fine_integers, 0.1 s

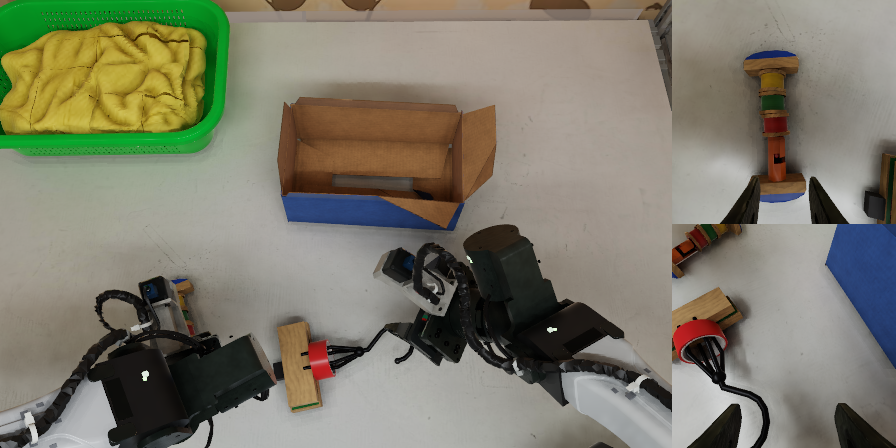R 226 -109 81, 30 63 -72, 90 -44 -2, 67. L 166 160 74, 47 15 -87, 32 -95 1, 36. Camera 14 -27 834, 40 1 -92, 0 -100 -1
22605,-10896,8056,-22036,-13601,-8733,6704,16633,16035,7425,-29308,-4881,-7759,3560

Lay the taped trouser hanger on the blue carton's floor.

20364,-8156,8258,-19817,-16375,-7565,6736,16082,16815,5515,-29246,-5449,-6764,3654
